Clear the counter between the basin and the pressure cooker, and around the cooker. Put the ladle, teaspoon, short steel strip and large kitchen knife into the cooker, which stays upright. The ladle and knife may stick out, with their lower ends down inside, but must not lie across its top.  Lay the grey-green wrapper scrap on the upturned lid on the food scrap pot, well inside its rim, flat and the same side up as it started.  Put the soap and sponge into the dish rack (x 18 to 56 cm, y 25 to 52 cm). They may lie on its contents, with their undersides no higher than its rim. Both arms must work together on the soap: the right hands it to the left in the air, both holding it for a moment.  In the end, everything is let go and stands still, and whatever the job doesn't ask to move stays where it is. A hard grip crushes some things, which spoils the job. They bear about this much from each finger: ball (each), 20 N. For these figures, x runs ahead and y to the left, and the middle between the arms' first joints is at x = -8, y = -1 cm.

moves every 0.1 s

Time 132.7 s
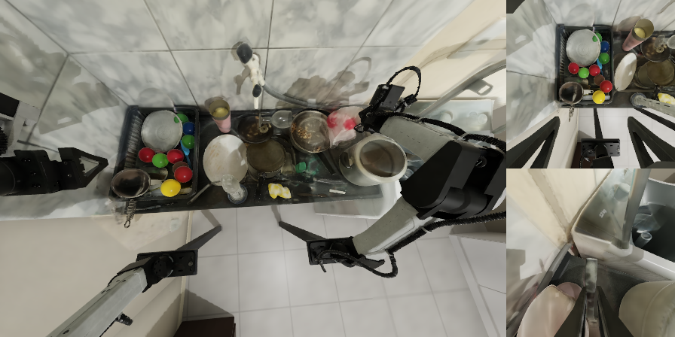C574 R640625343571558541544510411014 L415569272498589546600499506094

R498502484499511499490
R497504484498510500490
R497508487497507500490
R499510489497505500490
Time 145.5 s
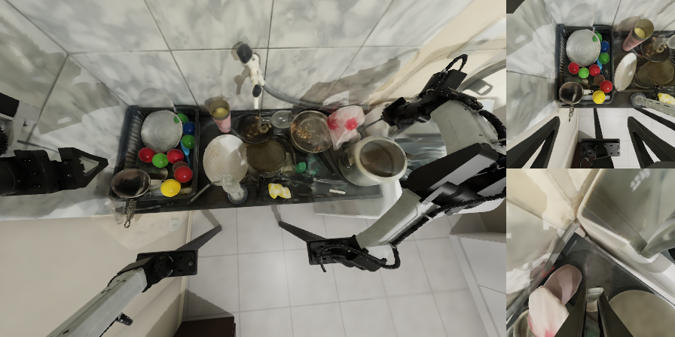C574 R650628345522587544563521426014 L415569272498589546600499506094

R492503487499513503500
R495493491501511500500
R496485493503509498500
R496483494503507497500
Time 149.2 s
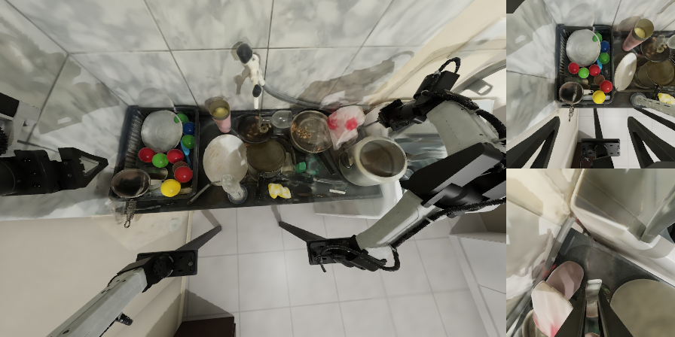C574 R647627344522588542557523421013 L415569272498589546600499506094

R498529512497492507500
R498528511498493506500
R499528510498493505500
R499529509497493503500
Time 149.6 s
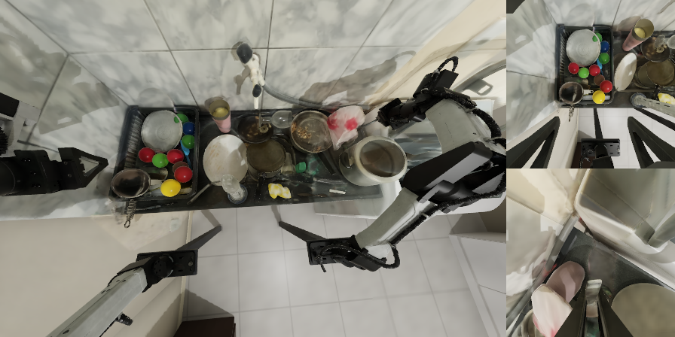C574 R647628346520589542560523423013 L415569272498589546600499506094

R501530511498493502500
R501529510498493502500
R501529510498493501500
R503527512498493500500
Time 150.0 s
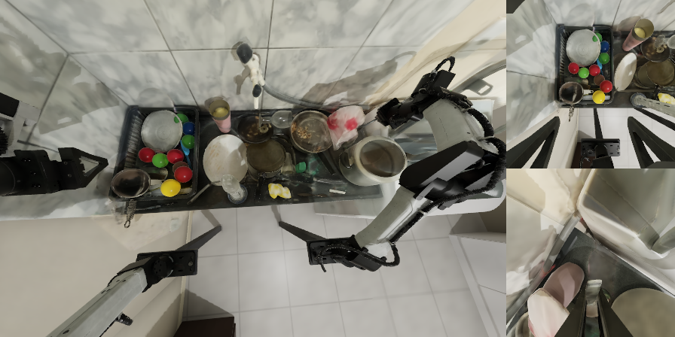C574 R648630348520588542563522426013 L415569272498589546600499506094

R503526512499494499500
R504527512499494499500
R504528511498494498500
R504528513499494498500
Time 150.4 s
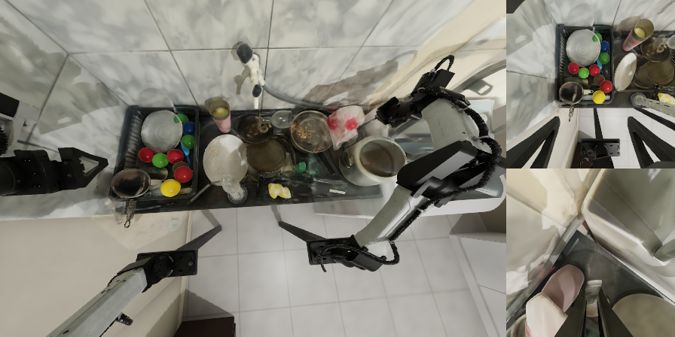C574 R649630350520588543566520428013 L415569272498589546600499506094

R505527513499495497500
R506526513499495496500
R507524512500496496500
R508525512500496496500
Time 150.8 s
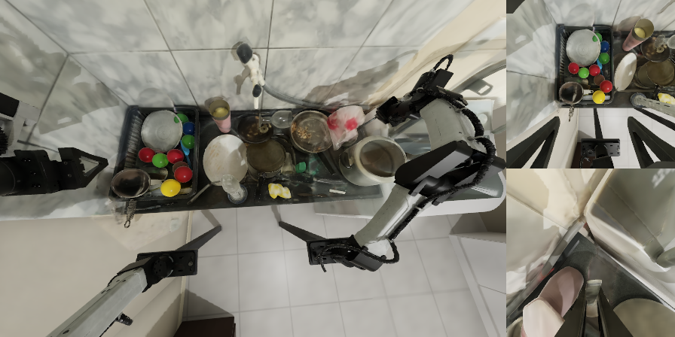C574 R649631351521587544569519430013 L415569272498589546600499506094

R510526513500497495500
R510526513501497495500
R511527514501498493500
R512527514502498493500
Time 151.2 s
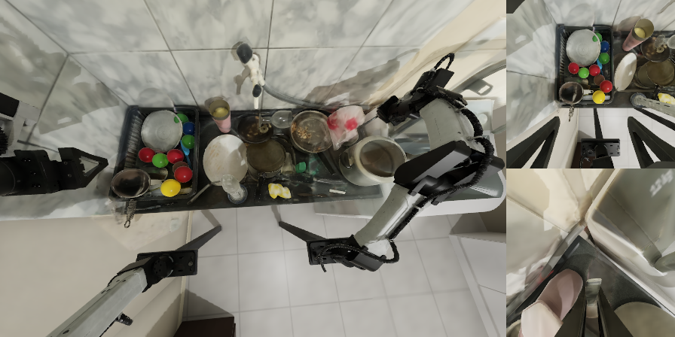C574 R651630353524586546570518431013 L415569272498589546600499506094

R511528512501498494500
R511530511501499494500
R511532511501499494500
R510532509500499495500
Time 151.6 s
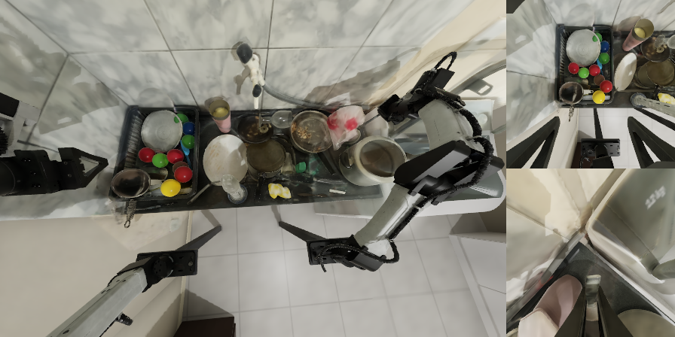C574 R653630355527583548571517431013 L415569272498589546600499506094

R511531508500500494500
R512530509500500493500
R511530508500500494500
R512528507500501494500
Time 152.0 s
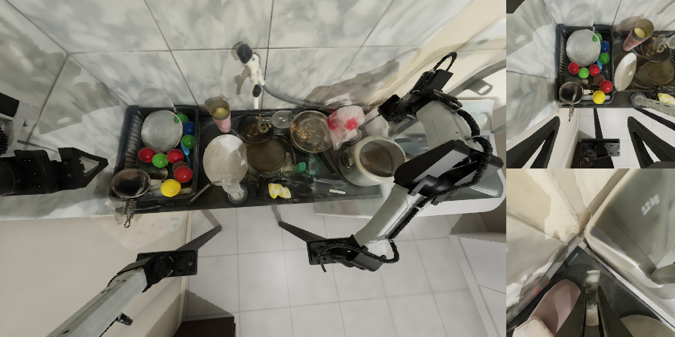C574 R655630356531581549570515431013 L415569272498589546600499506094

R513528507501501493500
R511528507501501494500
R512525506501502494500
R512522506501503493500
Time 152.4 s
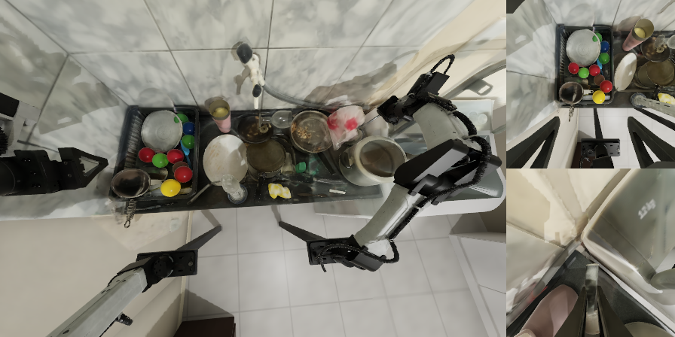C574 R657631356535579550569514429013 L415569272498589546600499506094

R511521505501502494500
R512519505502503493500
R512516506503504493500
R511514505503504494500
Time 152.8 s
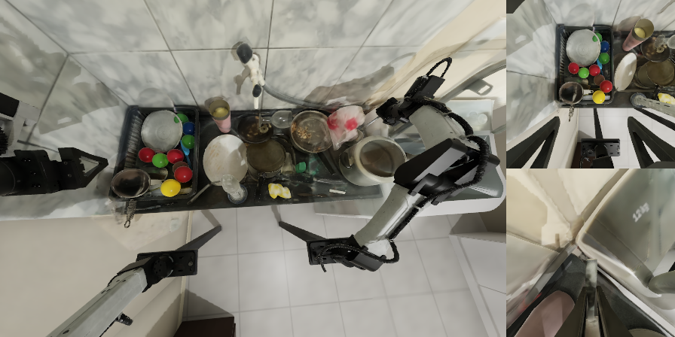C574 R659633356540577550568511428013 L415569272498589546600499506094

R508512506502503495500
R506510506502501496500
R505510506502501497500
R504510507502500498500
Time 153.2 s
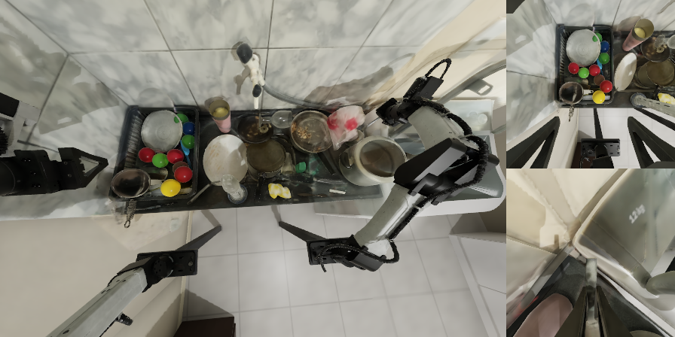C574 R660633356542576549567510427013 L415569272498589546600499506094

R504510507502500498500
R503510506
R502511505
R501513503
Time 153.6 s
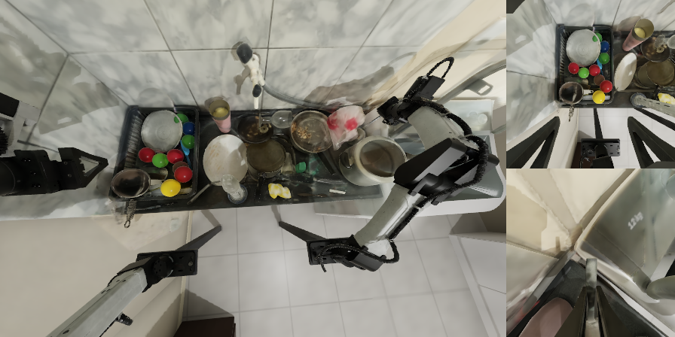C574 R661632358544573551567511427013 L415569272498589546600499506094

R500515501
R499514499
R498512498
R497510497497500501500
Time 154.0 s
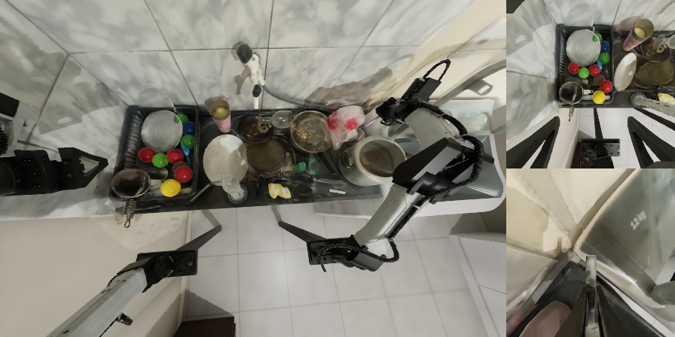C574 R662634358545573552567511427013 L415569272498589546600499506094

R497507497
R498504497
R498502497
R498501498
R498501498
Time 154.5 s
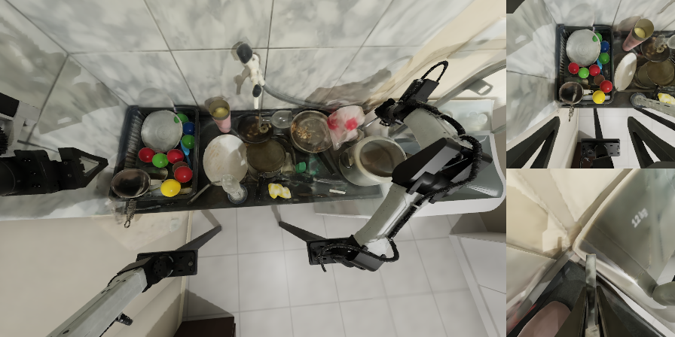C574 R662635358544573551567511426013 L415569272498589546600499506094

R498501498
R498500498
hold
hold
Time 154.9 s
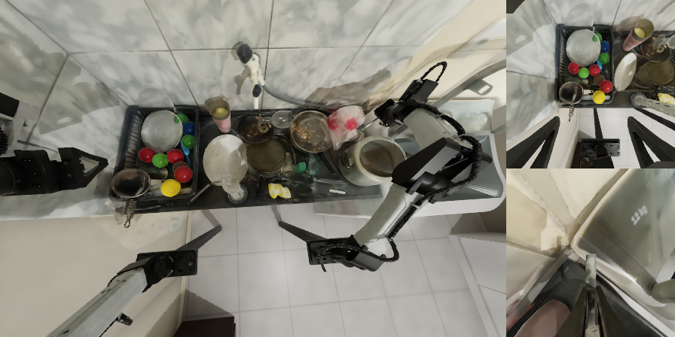C574 R661636358544574550567510426013 L415570272498589546600499506094

hold
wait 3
R500500502504498500500
R500502503508497499500
R500499506511495499500
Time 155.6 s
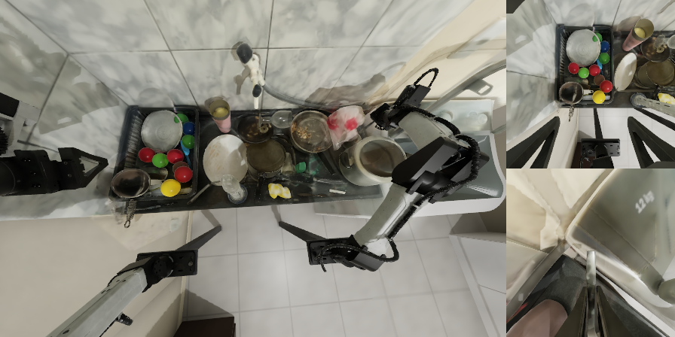C574 R661642357544574550567510426013 L415570272498589546600499506094

R502485512515494499500
R501479511514493500500
R501480510514493502500
R500481512513493503500
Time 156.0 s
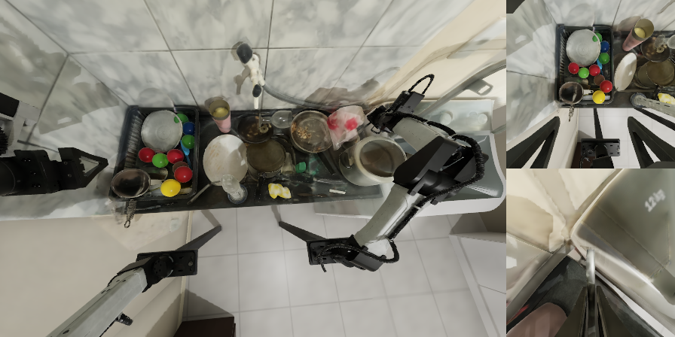C574 R660643358543570557570514430013 L415570272498589546600499506094

R501483512513493504500
R503484512511493505500
R505485511510494505500
R507484511509495505500
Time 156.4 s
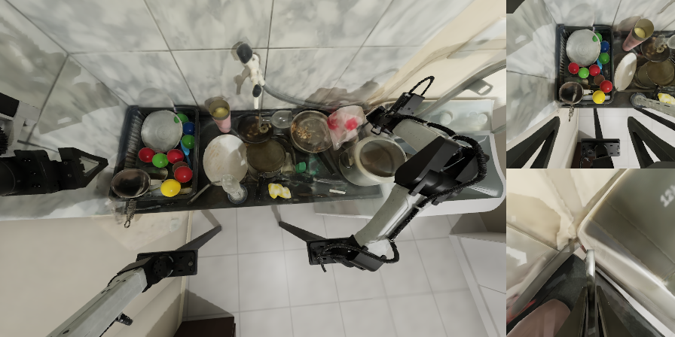C574 R658644359537570561572520434013 L415570272498589546600499506094

R506484511508495505500
R505484511507495505506
R505483511506495505500
R505483511505495505500
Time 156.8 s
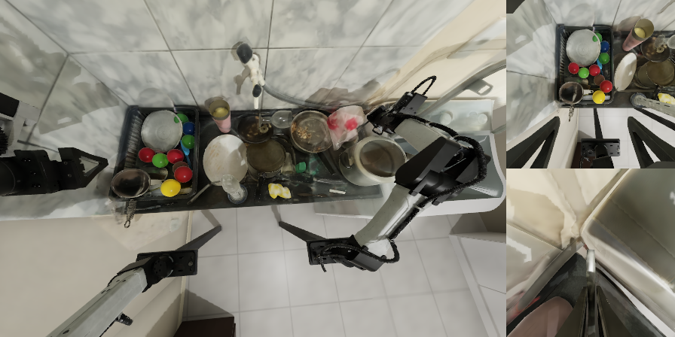C574 R657644360533571563573523436013 L415570272498589546600499506094

R505484510504495506500
R504487510502494506500
R503490509501493507500
R502493508500492507500
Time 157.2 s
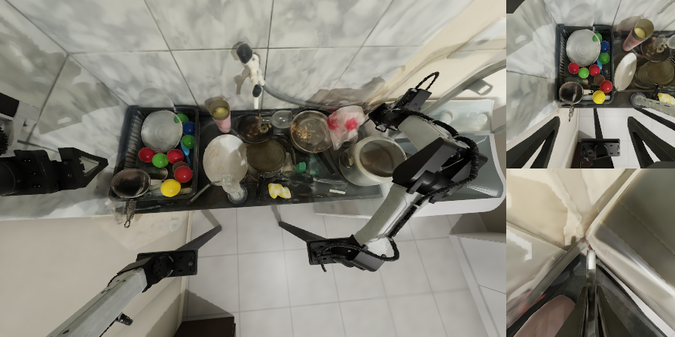C574 R657643362527573562574525438013 L415570272498589546600499506094

R500495507499491508500
R500497505499491507500
R500497504499492507500
R500499503499493506500
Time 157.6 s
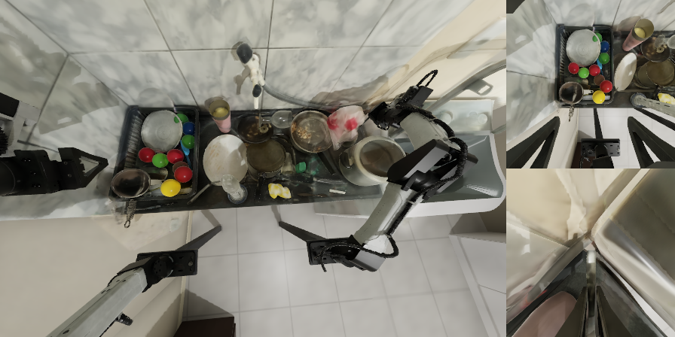C574 R656644363520577560577526441013 L415570272498589546600499506094

R502499503500494505500
R503500501500495504500
R504502500500495504500
R505501500501496503500
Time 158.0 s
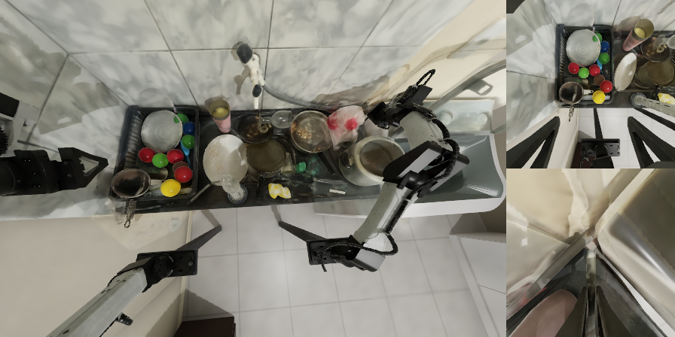C574 R655646364517579559578526443013 L415570272498589546600499506094

R506499501502497503500
R506498500502498503500
R507497501503498503500
R507496501503498502500
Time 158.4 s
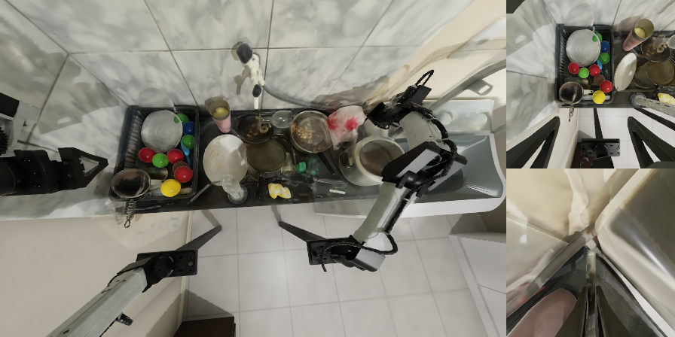C574 R655647363516580558578526443013 L415570272498589546600499506094

R507496502503498502500
R506496502503498502500
R504496502503499501500
R501496502
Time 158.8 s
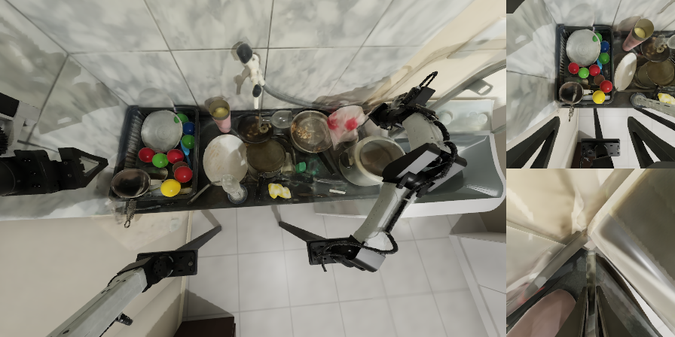C574 R657647363513580559578528444013 L415570272498589546600499506094

R499496503
R498496503
R499496503
R499496503
R499497503
R499497502
R500497502
R501497501
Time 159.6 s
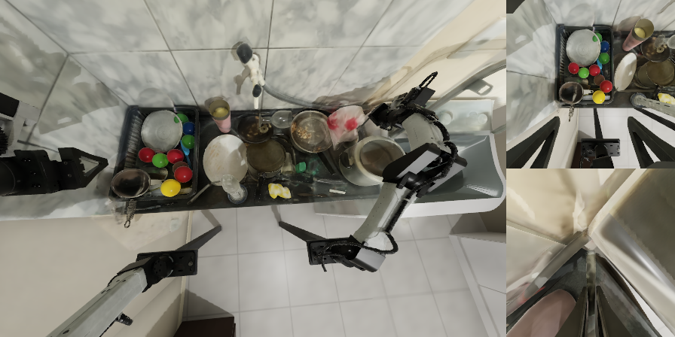C574 R657647363513579560578529445013 L415570272498589546600499506094

R501496501
R501496501
R501496500
R501496500
R501496500
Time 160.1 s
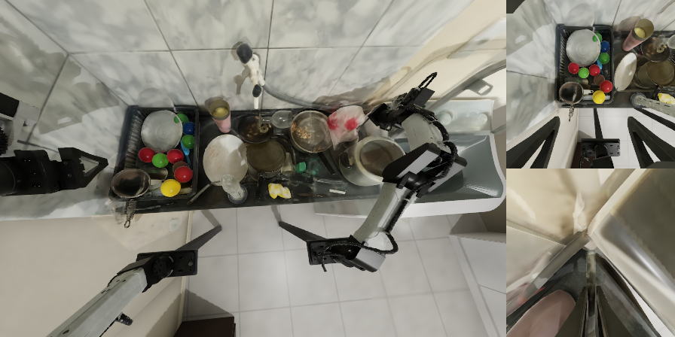C574 R657647363513579560578529445013 L415570272498589546600499506094

R500495500
R501495500
R501495500
R501495500
R501493499501500499500
R502490498503501497500
R503488497505501496500
R504484499507502495500
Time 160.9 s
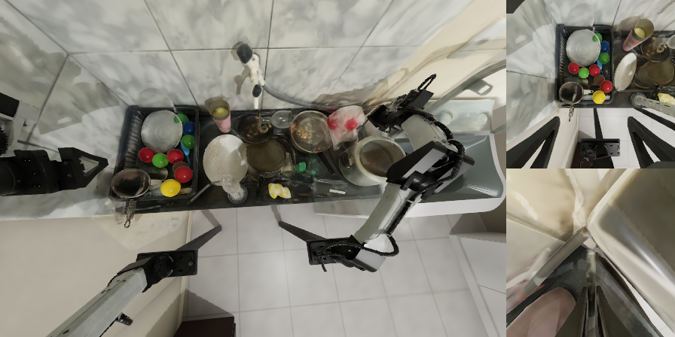C574 R656647362513578561578529445013 L415570272498589546600499506094

R507482502508502494500
R507482503507503493500
R507482503507503493500
R508481503508504492500
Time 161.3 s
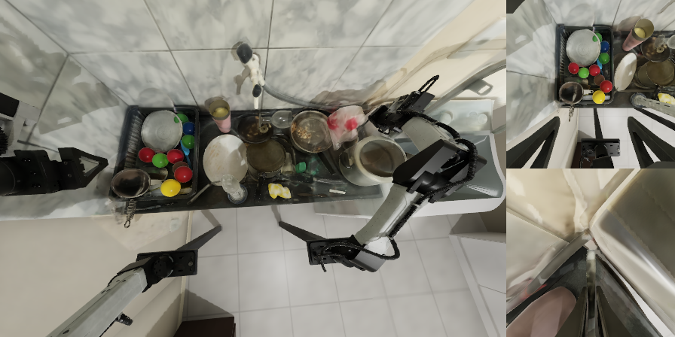C574 R656645361516575564579530446013 L415570272498589546600499506094

R510480502508505492500
R512480503507506491500
R513481503507507491500
R513480503507508491500
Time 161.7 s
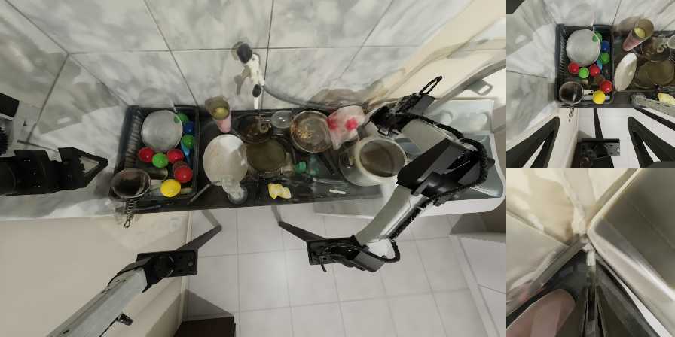C574 R657643360521571567578529445013 L415570272498589546600499506094

R511480503507508491500
R511479504507508491500
R509481505506507492500
R507482506505505494500
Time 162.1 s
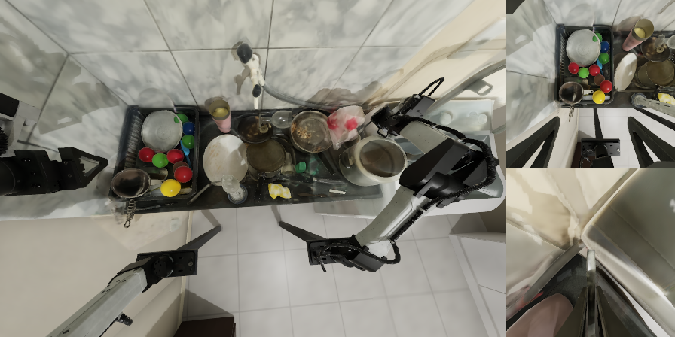C574 R659642359528569567576527441013 L415570272498589546600499506094

R505483506504504495500
R503484506504503496500
R502485506504502496500
R502485506504502496500
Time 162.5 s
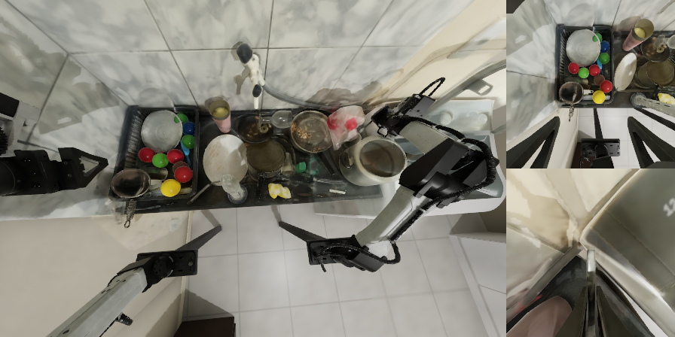C574 R660641359530567568576526440013 L415570272498589546600499506094

R501486505503502497500
R501488504503501498500
R501492502
R501495501
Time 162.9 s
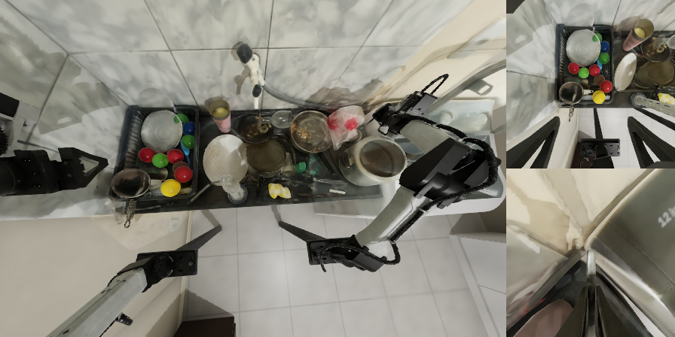C574 R660638361532565569576526440013 L415570272498589546600499506094

hold
R500503499
R500504499
R500504499
R500503499
R500503499
R500503499
R500503499
R500503499
R500503499
R500503499
R500503499
R500503499
R500503499
R500503499
R500498497498501499509
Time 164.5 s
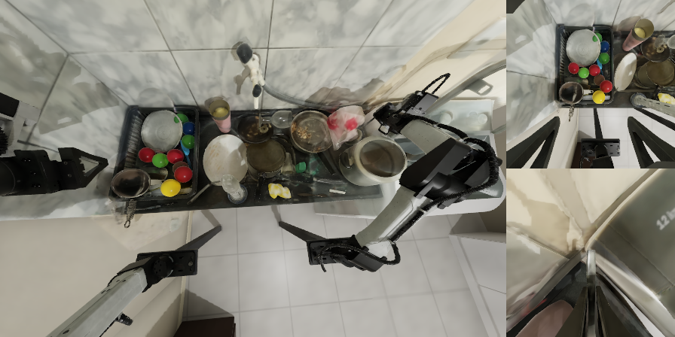C574 R660637361533564570576526440012 L415570272498589546600499506094

R501492494496502497500
R502489492495504496500
R503485490494506494500
R503482490493508493500
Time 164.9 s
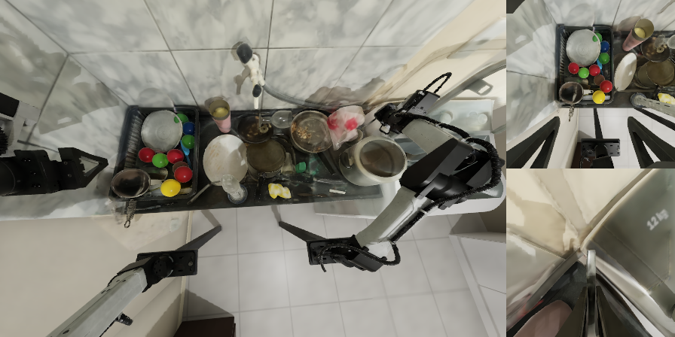C574 R661636359537565566574523437013 L415570272498589546600499506094

R502479490492509492500
R502480490492511492500
R503479491492512492500
R506477492492515492500
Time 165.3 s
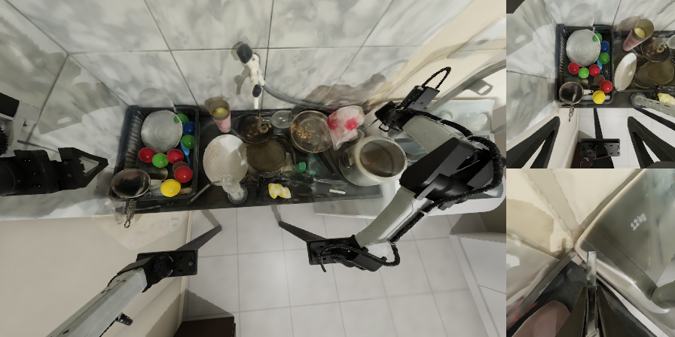C574 R662634357546568558569513429012 L415570272498589546600499506094

R508475492491517492500
R510477492491519492500
R510485491489521493500
R506505488488517496500
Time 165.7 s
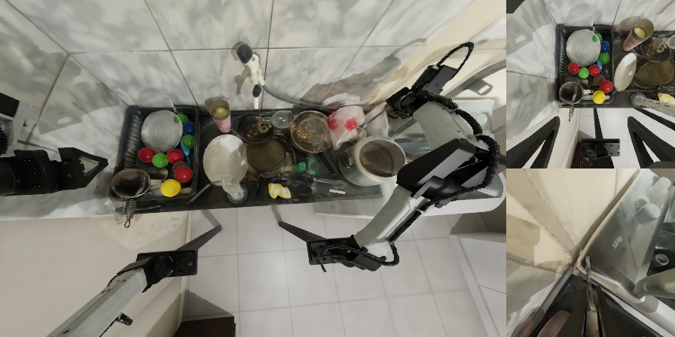C574 R665617359560562550558509419012 L415570272498589546600499506094

R500500500500500500500
R500500500500500500500
hold
R502485506503500498500
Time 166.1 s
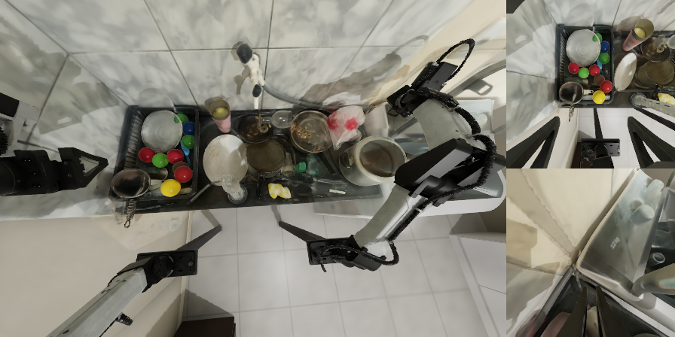C574 R664617358561562549557509418012 L415570272498589546600499506094

R503490504
R502494502
R502495502
R502495502
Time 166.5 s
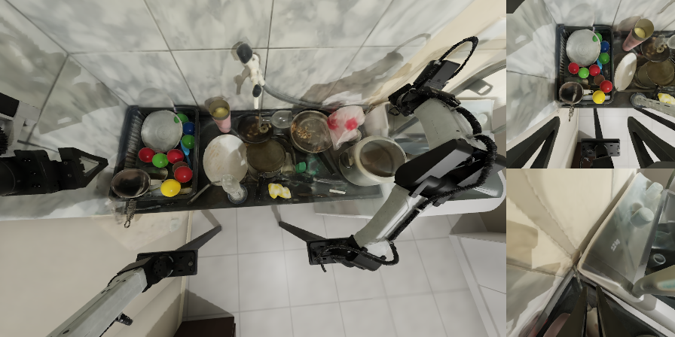C574 R665616359561561550557510418012 L415570272498589546600499506094

R502496501
hold
R501503499
R500504499
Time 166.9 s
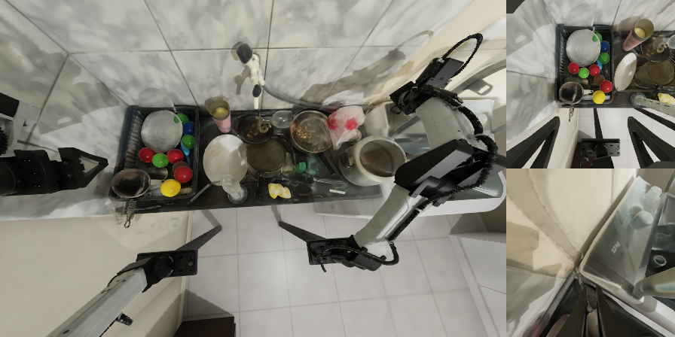C574 R665614359562560551557510418012 L415570272498589546600499506094

R500504499
R500504499
R501504499
R501505498
R500506498
R500507498
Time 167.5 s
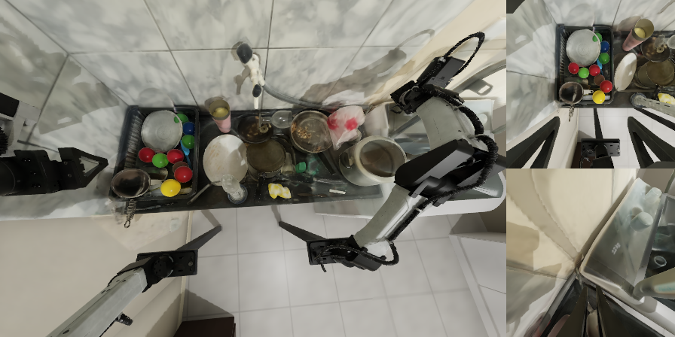C574 R665613360562560551557511418012 L415570272498589546600499506094

R500507498
R500506498
R500506499
R500506499
R500505499
R500505499
R500505500
R500505500
R500505500
R500505500
R500505500
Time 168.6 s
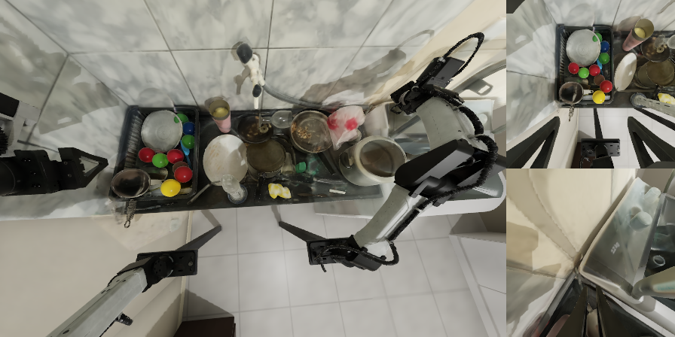C574 R665614359562560550557510418012 L415570272498589546600499506094

R500505500
R500503500
hold
hold
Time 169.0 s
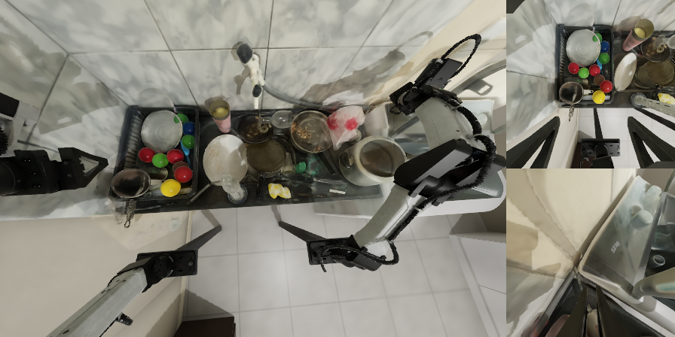C574 R665615359562561550557509418012 L415570272498589546600499506094

hold
hold
R497507501498497501519
R495514502496494502519
R491525503493489504510
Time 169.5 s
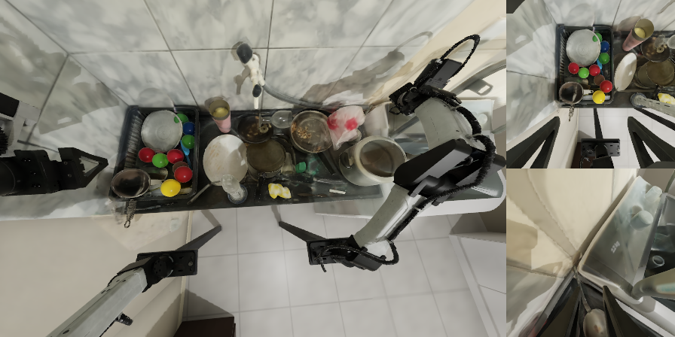C574 R665616359561561550558507419030 L415570272498589546600499506094

R486535504491484507500
R482542505490480510500
R482544504490478511500
R485542502491478513500
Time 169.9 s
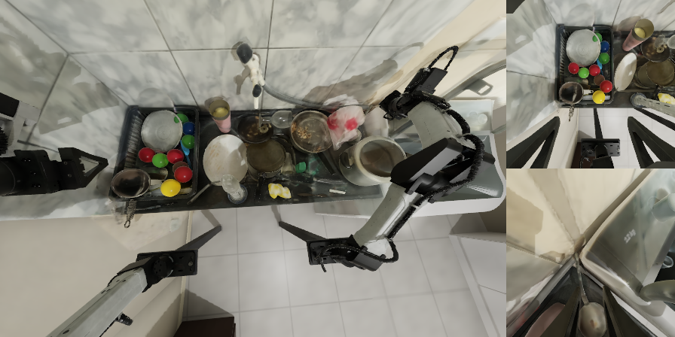C574 R661628360549570551570503428030 L415570272498589546600499506094

R487538501493477514500
R489530502496478514500
R489521504500478515500
R489515506502479514500
